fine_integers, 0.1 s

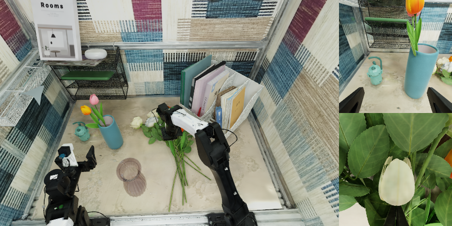R 398 -66 33, 7 1 -100, 17 -98 0, 4. L 265 324 197, 100 1 -10, 1 -100 0, 92. Camera -109 -34 886, 63 -3 -78, -4 -100 0
39850,-6615,3269,-31252,-2730,-1126,401,26537,32412,19662,-23225,-179,-21087,9240

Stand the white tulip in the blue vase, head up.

39752,-6574,5190,-31265,-2737,-1084,0,26540,32419,19676,-23219,-175,-21088,9240
